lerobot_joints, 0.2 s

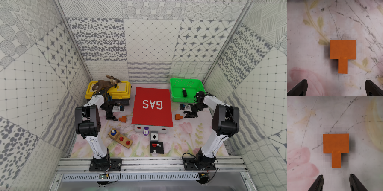R joints -8 108 75 -59 -25 -95, 340 -284 60, 3 42 -91, 100 -8 0, 40. L joints 7 107 75 -59 25 101, 336 271 64, 1 -43 -90, -100 6 -5, 84. Camera -132 80 886, 63 -2 -77, -1 -100 2
{"right_j1.pos": -8.2, "right_j2.pos": 107.7, "right_j3.pos": 75.0, "right_j4.pos": -58.8, "right_j5.pos": -24.7, "right_j6.pos": -95.0, "right_grip.pos": 44, "left_j1.pos": 6.6, "left_j2.pos": 106.9, "left_j3.pos": 74.9, "left_j4.pos": -59.4, "left_j5.pos": 24.8, "left_j6.pos": 101.2, "left_grip.pos": 93}

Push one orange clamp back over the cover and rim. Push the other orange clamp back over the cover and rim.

{"right_j1.pos": -8.2, "right_j2.pos": 107.7, "right_j3.pos": 75.0, "right_j4.pos": -58.8, "right_j5.pos": -24.7, "right_j6.pos": -95.0, "right_grip.pos": 44, "left_j1.pos": 6.5, "left_j2.pos": 107.3, "left_j3.pos": 74.4, "left_j4.pos": -60.8, "left_j5.pos": 23.9, "left_j6.pos": 101.0, "left_grip.pos": 93}
